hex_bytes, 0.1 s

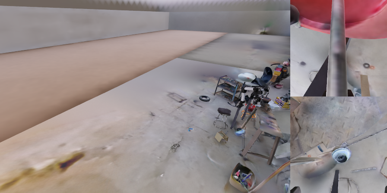R 2314 1523 2533, 26 90 -35, -81 1 -58, 94. L 2828 2047 3172, -33 94 11, 59 30 -75, 18. Camera 2513, 0 49 87, 100 0 0

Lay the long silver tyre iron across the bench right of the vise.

800800800800800800000800800800800800800FFF
